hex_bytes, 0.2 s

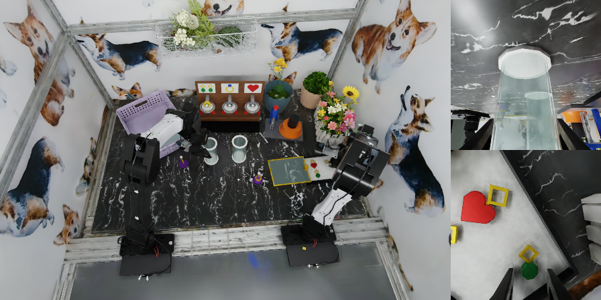R 444 940 511, -12 96 23, 43 -16 89, 33. L -87 900 555, 56 82 -8, 16 -1 99, 62. Camera 977, -2 85 52, 100 2 0

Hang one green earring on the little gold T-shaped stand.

800800800800800800A5780080080080080080021B
